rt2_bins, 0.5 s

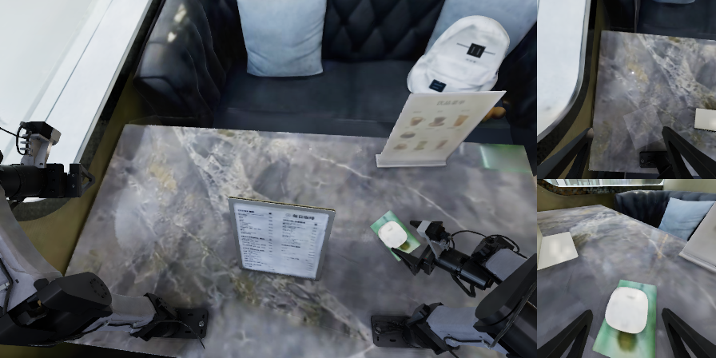R 225 -313 51, 59 69 -41, 77 -64 2, 91. L 276 479 293, 46 -3 -89, 0 -100 3, 92. Camera 5 -5 847, 44 7 -89, 3 -100 -6

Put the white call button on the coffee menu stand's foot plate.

0 128 128 128 128 128 128 1 128 128 128 128 128 128 0
